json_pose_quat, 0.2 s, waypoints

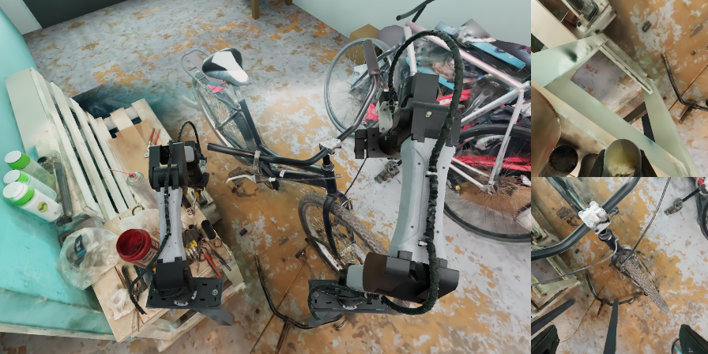R 283 -271 564, 47 0 -89, 0 -100 0, 93. L 460 304 55, -1 4 -100, -13 -99 -4, 23. Camera -139 -25 1111, 53 3 -85, 2 -100 -3
{"right": {"position": [0.283, -0.271, 0.564], "rotation": [0.001, -0.971, 0.002, -0.240], "gripper": 0.093}, "left": {"position": [0.460, 0.304, 0.055], "rotation": [0.021, -0.998, 0.066, 0.007], "gripper": 0.023}}

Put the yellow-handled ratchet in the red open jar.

{"left": {"position": [0.456, 0.302, 0.129], "rotation": [0.018, -0.998, 0.061, 0.008], "gripper": 0.000}}
